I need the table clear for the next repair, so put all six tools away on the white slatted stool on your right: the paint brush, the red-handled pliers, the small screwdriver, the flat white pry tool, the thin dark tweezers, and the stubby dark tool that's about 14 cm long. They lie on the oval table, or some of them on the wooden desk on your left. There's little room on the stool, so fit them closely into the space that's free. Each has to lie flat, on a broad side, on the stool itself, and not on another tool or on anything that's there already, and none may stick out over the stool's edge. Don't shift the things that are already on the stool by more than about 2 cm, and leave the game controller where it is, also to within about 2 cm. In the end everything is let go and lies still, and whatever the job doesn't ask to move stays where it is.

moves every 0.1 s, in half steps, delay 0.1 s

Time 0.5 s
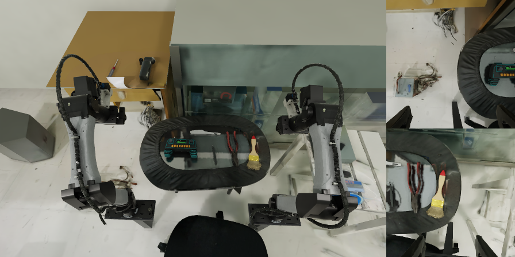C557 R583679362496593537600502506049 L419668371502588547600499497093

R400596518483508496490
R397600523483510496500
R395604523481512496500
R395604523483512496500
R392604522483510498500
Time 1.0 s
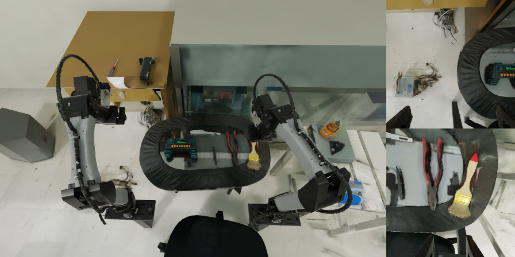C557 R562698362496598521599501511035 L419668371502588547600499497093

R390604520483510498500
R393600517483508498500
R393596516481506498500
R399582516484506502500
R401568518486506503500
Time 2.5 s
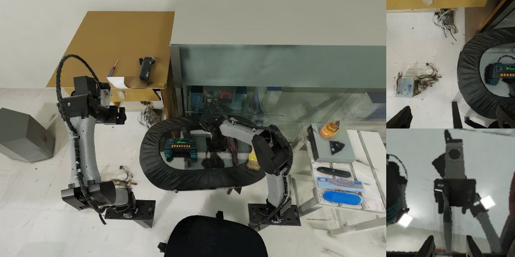C557 R524739368499600500600501509035 L419668371502588547600499497093

R499512488495500497500
R501512487495500497500
R501512487495500497500
R501512487495500497500
R501512487495500497500
R501512487495500495500
R501512487495500497500
R502510491
R503504493
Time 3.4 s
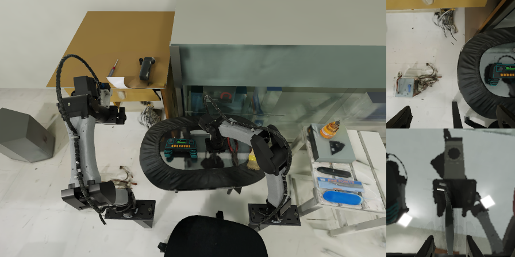C557 R523740367500600500600500509035 L419668371502588547600499497093

R503504495
R503504495
R501502496
R501502496
hold
R501502496
R502502498
R502502498
hold
R501502496
R501502496
R502502498
R501508494
R502512491
R502520489498498498500
R500524490
R498524492
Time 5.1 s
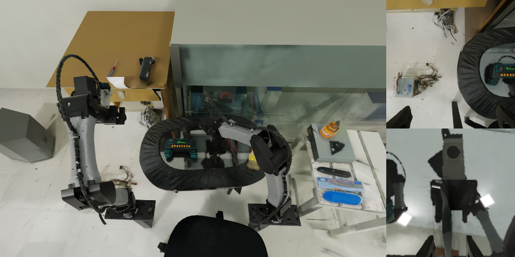C557 R524742365500600499600500509035 L419668371502588547600499497093

R497522497
R498518498
R498518500
R498518500
R498520500
R498520500
R498520500
R498520500
R496520501
R498520500500498500495
R498520500500500500495
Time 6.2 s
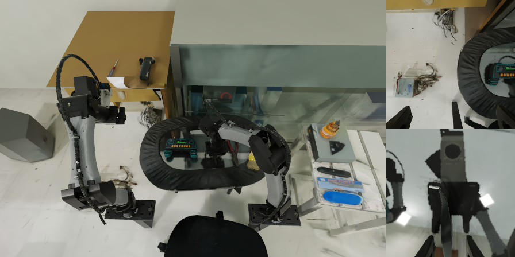C557 R524743365500600498600500509033 L419668371502588547600499497093

R498520500500500500492
R500520500500500500492
R500520498500498500492
R500520498498498498492
R500520498498498498492
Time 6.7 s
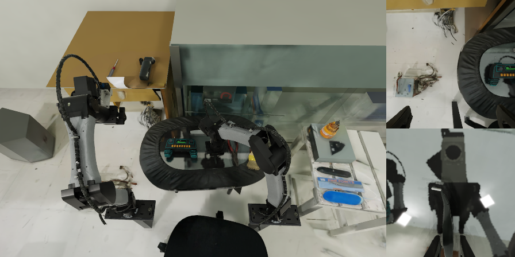C557 R523744365500600499600500509020 L419668371502588547600499497093

R501520496498498498492
R501520496498498498493
R501520496498498498494
R501520496498498498495
R501520496498498498495
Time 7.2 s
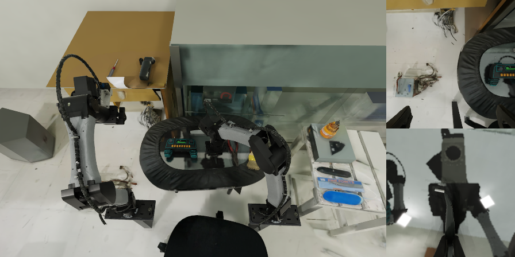C557 R523744365500600500600500509008 L419668371502588547600499497093

R501520494498498498495
R501520494498498498495
R501520494498498498506
R501520494
R501520494
R501520494
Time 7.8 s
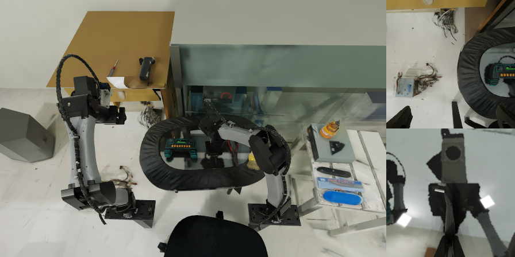C557 R523744365500600500600500509007 L419668371502588547600499497093

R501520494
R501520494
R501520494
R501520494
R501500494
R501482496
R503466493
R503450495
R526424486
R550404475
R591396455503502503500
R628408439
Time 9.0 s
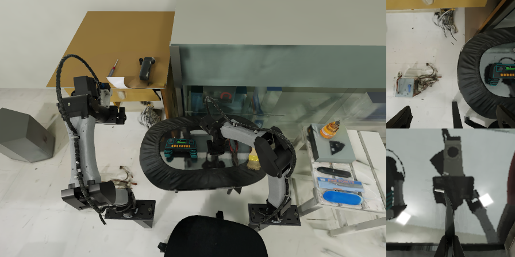C557 R527735363500600499600500509007 L419668371502588547600499497093

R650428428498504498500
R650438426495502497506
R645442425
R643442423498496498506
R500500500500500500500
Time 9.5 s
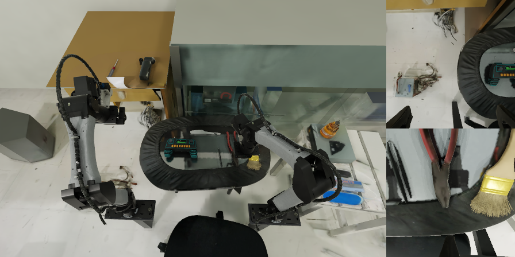C557 R552722352499600500600501503000 L419668371502588547600499497093

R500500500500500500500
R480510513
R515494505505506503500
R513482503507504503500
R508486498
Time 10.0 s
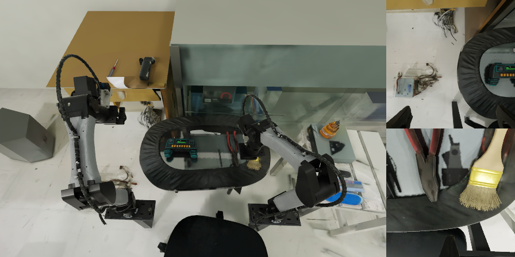C557 R557722350499600499600501502000 L419668371502588547600499497093

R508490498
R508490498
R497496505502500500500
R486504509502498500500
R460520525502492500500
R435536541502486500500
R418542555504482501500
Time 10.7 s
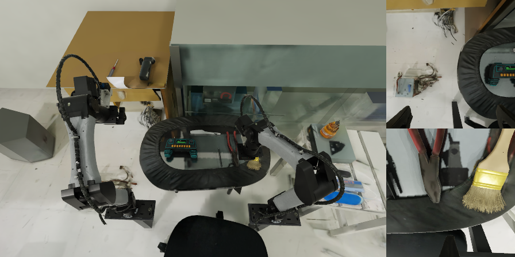C557 R554724350500600497600500504000 L419668371502588547600499497093

R412538567509482502500
R422534562511486504500
R432532556511488504500
R452530543509494504500
R465530536509496502500
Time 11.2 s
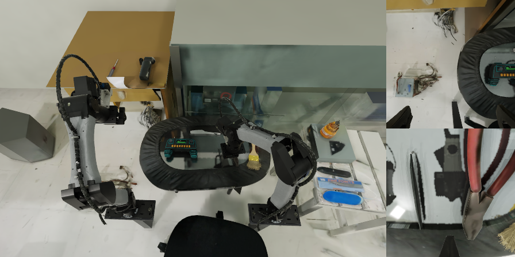C557 R540735358502600496599499516000 L419668371502588547600499497093

R475520528509500502500
R481512525509500502500
R486502521507500503500
R491496516507500503500
R495494513
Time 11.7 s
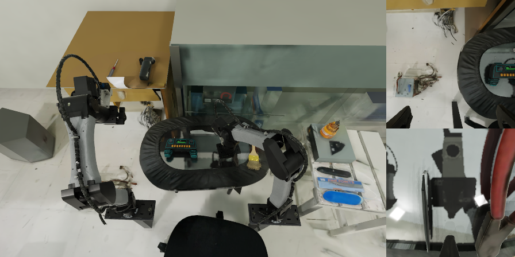C557 R536740360501600497599500517000 L419668371502588547600499497093

R495492513
R496492511
R498492509
R498492509
R498492509
R498492509
R498492509
R498492509
R498492509
R498492509
R500494508
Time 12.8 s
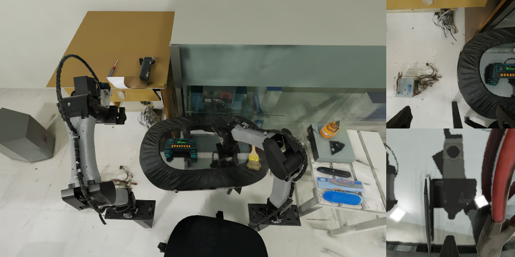C557 R536740361500600498599500517000 L419668371502588547600499497093

R501496506
R502498502
R502498502
R503498503
R502498502
R502498502
R502498502
R502498502
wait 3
R498502500
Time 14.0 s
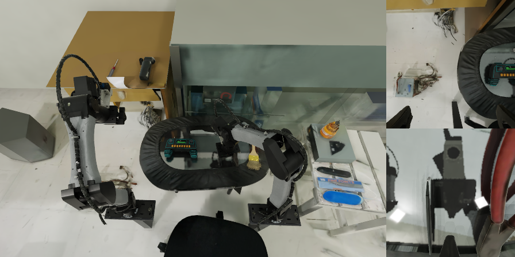C557 R536740362500600499599500517000 L419668371502588547600499497093

R496508501
R492512500
R489518498
R483518496498500498500
R480518492
R478514493495500497500
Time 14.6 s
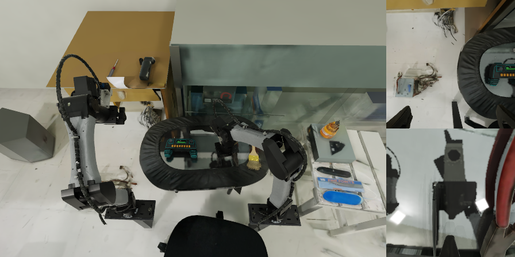C557 R534740363499600501599501517000 L419668371502588547600499497093

R476508495
R479502497
R482498494495502495500
R490500492493502495534
R496502491493502495534
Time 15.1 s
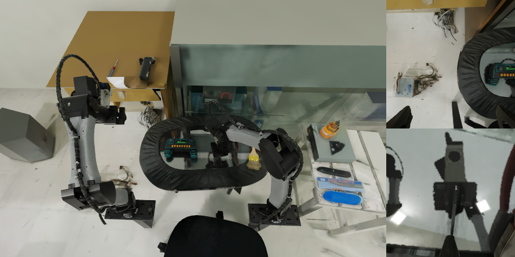C557 R529739363498600502598501518007 L419668371502588547600499497093

R504508489492502493519
R504510489492502493500
R504510489493500495500
R504510489493500495500
R504510489493500495500
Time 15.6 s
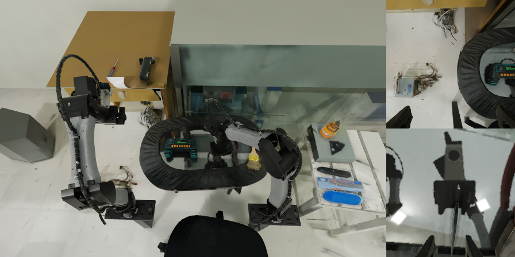C557 R528739363499600501599501517033 L419668371502588547600499497093

R502510491493500495500
R502510491493500497500
R502510491495500497500
R502512491495500497500
R504512489493500495500
R504512489493500495500
R504512489493500495500
R504512489493500495500
R504512491493500497500
R502512491493500497500
R502512491493500497500
R504512489493500495500
R504512489493500495500
R504512489493500495500
R502512491493500497500
R502512491493500497500
R502510491
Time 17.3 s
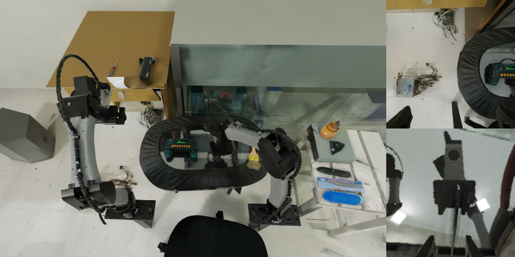C557 R528739363499600501599500517033 L419668371502588547600499497093

R500506492
R501506494
R501506494
R500510492
R500514490
R499518488493500497500
R501524485493500497500
R503526485491500496500
R501524485493500497500
R501520485493500497500
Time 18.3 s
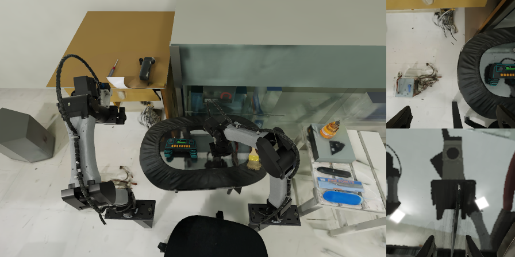C557 R529741362501600499599499517033 L419668371502588547600499497093

R501518487
R499516488
R497516488
R493516487
R491514488
R488512490
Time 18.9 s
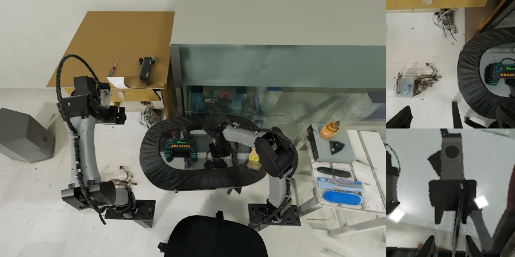C557 R528742362501600498598499517033 L419668371502588547600499497093

R486510493
R487508495
R487506495
R490506494
R495506495
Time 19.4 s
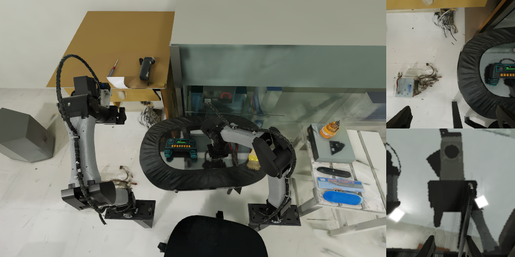C557 R526742361502600498598499518033 L419668371502588547600499497093

R497506495
R497506495
R497508495
R499508494
R499508494
R499508494
R498508492
R498508492
R498508492
R499508494
R499508494
R499506494
R497504495
R497504495
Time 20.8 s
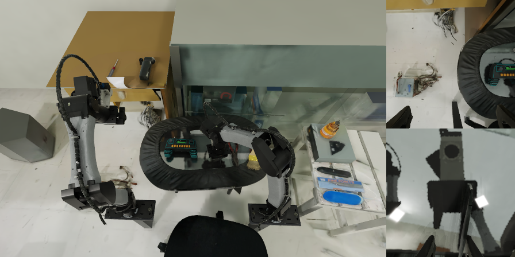C557 R526743361502600498598499517033 L419668371502588547600499497093

R497504497
R497504497
R497504497
R497504497
R497504497
R497502497
R497502497
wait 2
R497496497
R498494498
R498494498
R500494498
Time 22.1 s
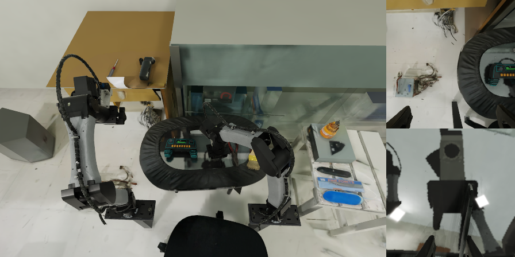C557 R525743361501600498599499517033 L419668371502588547600499497093

R501496496
R503496495
R501496496498500500495
R501498496498500500495
R502498498498500500492
R502496498500500500492
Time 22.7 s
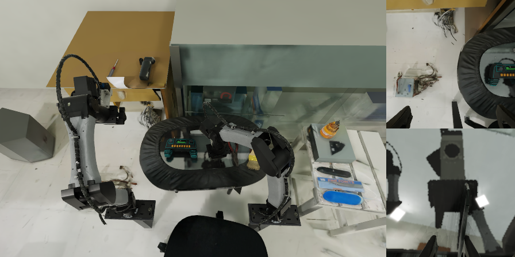C557 R525742361501600497599499517028 L419668371502588547600499497093

R502498498500500500492
R502498498500500500494
R502498498
R502498498
R502496498
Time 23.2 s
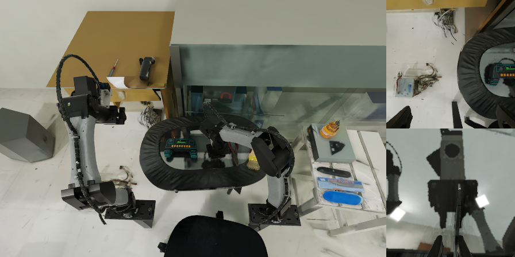C557 R525742361501600497599499517017 L419668371502588547600499497093

R502498498
R502498498
R502498498
R502496498
R502498498
R502498498
R502498498
R502498498
R502498498
R503498497
R504498499
R504498499
R504498499
R502498500
R504498499
R504498499
R502498498
R502498498
R504498499
R504498499
R503498497
R504498499
R502498498
R502498498
R504498499
R504498499
R502498500
R500496498
R495494497
R491492496
R487490497
R486488501
R484486503
R484488503
R484490502
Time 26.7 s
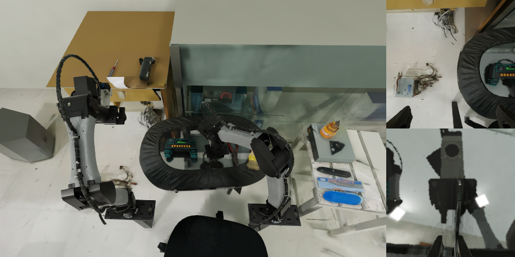C557 R523741360501600497598499518017 L419668371502588547600499497093

R488492501
R492492502
R505496503498500500517
R513496505498500500517
R513496505498500500509
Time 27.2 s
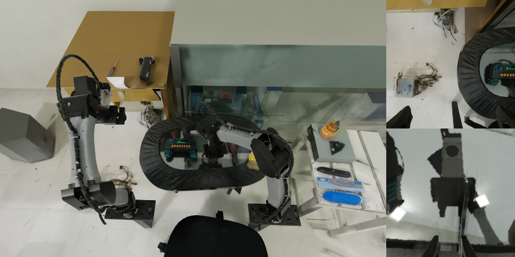C557 R522740360501600497598499518029 L419668371502588547600499497093

R511498504
R509498504
R507498505
R507496505
R507496505
R507498505
R507498505
R507498505
R507498505
R507496505
R507498505
R507498505
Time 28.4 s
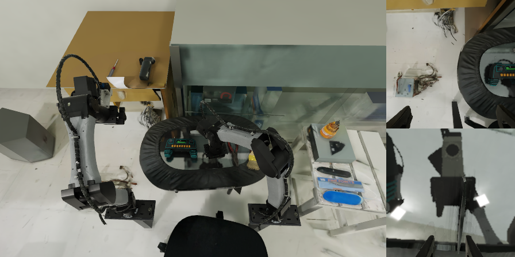C557 R522740360501600497598499517034 L419668371502588547600499497093

R505498503
R505498503
R505496503
R505498503
R504498501
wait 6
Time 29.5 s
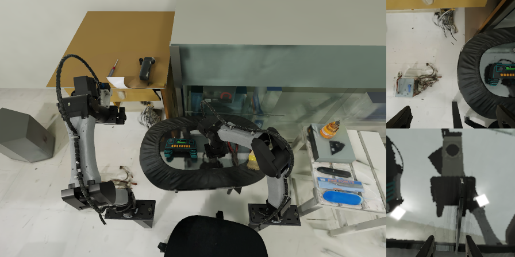C557 R523740360501600497598499518034 L419668371502588547600499497093

hold
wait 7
R504504501500502500500
R509508502500504500500
R511512504
R509514504502506502500
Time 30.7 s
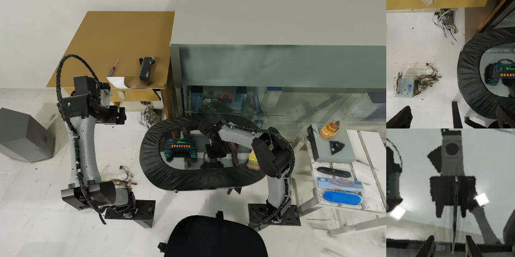C557 R524740359502600495599499517034 L419668371502588547600499497093

R501512506
R496512509
R492508510
R494508510
R493506508
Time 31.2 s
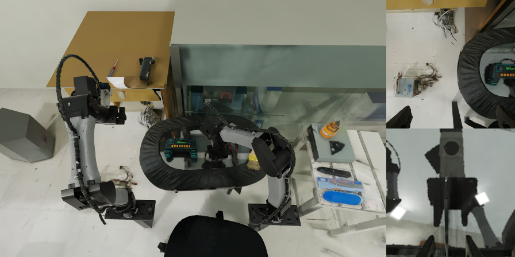C557 R526742359502600495599499516034 L419668371502588547600499497093

R493504508
R493504508502502502495
R495504507502502502495
R495504507502502502492
R495504507502502502492
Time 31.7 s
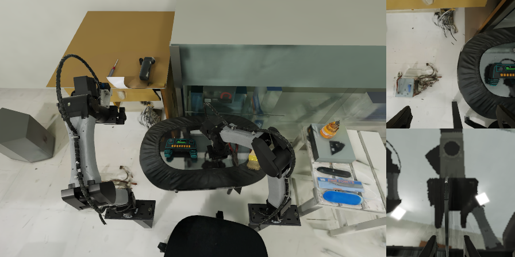C557 R526743359502600496599499516028 L419668371502588547600499497093

R495504507502502502492
R495504505502502502492
R497504505502502500492
R497502503500502500492
R498504502500502500494
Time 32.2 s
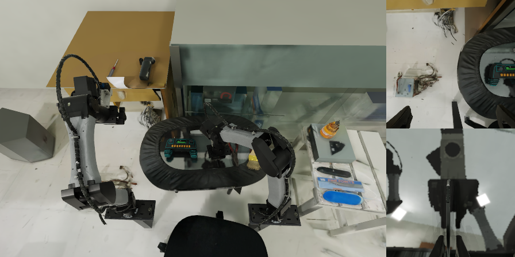C557 R526743360501600496599499516013 L419668371502588547600499497093

R498504502500502500495
R498502502500502500495
R498504502500502500495
hold
hold
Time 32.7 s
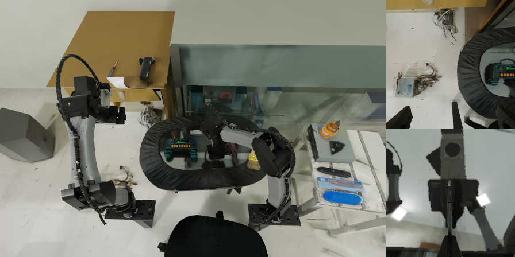C557 R526743360501600496599500516003 L419668371502588547600499497093

hold
R498502502500502500506
R498498502499502504500
R498492502498500511500
R500490500496500528500
R502488500493500543500
R500488500493498559500
R488488503493496569500
R478490503496494575500
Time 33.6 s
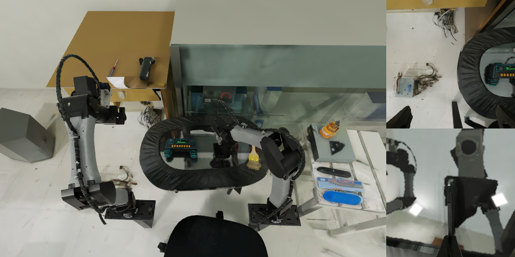C557 R530742360482598492598519509003 L419668371502588547600499497093

R472492502496492577500
R470494503499490568500
R472498502499490560500
R473498498500490545500
R475500499500490535500
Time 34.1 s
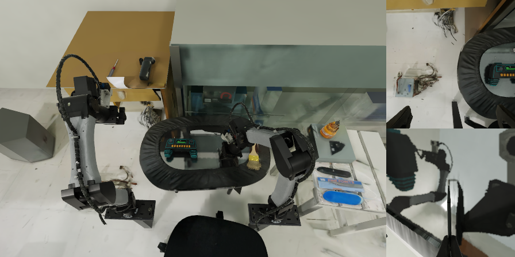C557 R530742361446584490584554506003 L419668371502588547600499497093

R477500499501490524500
R483500498502492516500
R487502497500494510514
R489504496500494508511
R491504498499494506506
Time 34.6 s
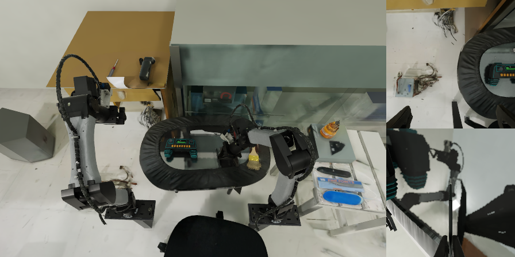C557 R528741361438578489578563508011 L419668371502588547600499497093

R491504498499494506500
R493506497499496504500
R493506497499496504500
R502502498499496504500
R508498500499496504500
R515492501500496498500
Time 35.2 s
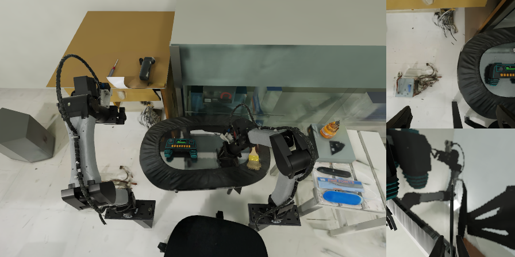C557 R528741361438578489577563508014 L419668371502588547600499497093

R518486498498494492500
R510480498504494472500
R505474503510494453500
R495476503514494433520
R489484498513496421520
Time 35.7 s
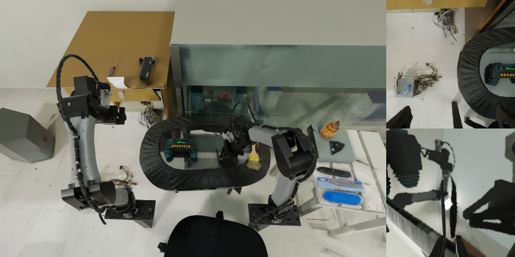C557 R530739361449585489585552511018 L419668371502588547600499497093

R497498497510500418511
R511512495509506418500
R521524495505508429500
R527524494504508442500
R526514496502506461500
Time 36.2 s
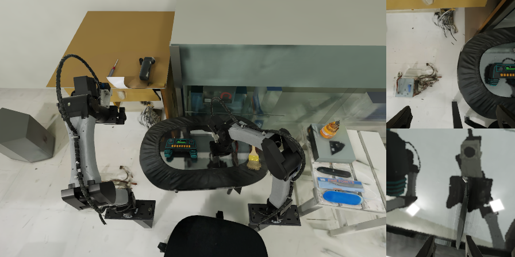C557 R525738361487599496598513517033 L419668371502588547600499497093

R518508500503504475500
R511504502501502485500
R506506501500502490500
R500504500500500492500
R500504500500500492500
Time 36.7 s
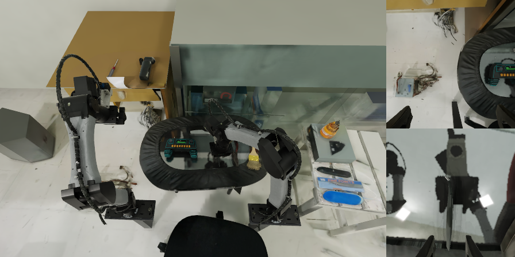C557 R528739361498600497599503514033 L419668371502588547600499497093

R498504500500498492500
R498504500501498494500
R496504501501498494500
R498506500499498494500
R496506501499498494500
R496506501499498494500
R498506498499498494500
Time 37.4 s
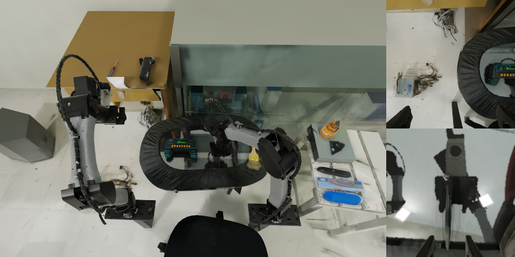C557 R528738361498600497599502514033 L419668371502588547600499497093

R498504498501498494500
R498506498501498494500
R498506498501498494500
R498506498499498494500
R498506498499498494500
R498504498499498494500
R498506498499498494500
R498506498499498494500
R496504499501498494500
R496504499501498494500
R498506498501498494500
R498504498499498494500
R498504500499498494500
R496508501499498494495
R497512503501498494495
R497516503501498494492
R497518503501498496492
R498520500499498494492
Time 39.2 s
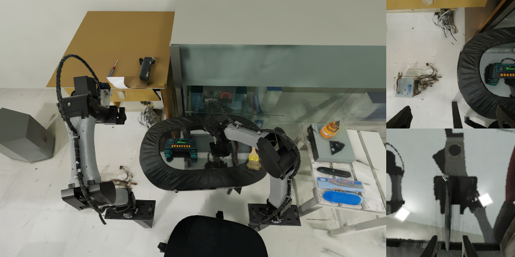C557 R528739361499600497599501514025 L419668371502588547600499497093

R500524500499498494492
R504526499499498494492
R506526499501498496492
R508528498499496494494
R508526498499496494495
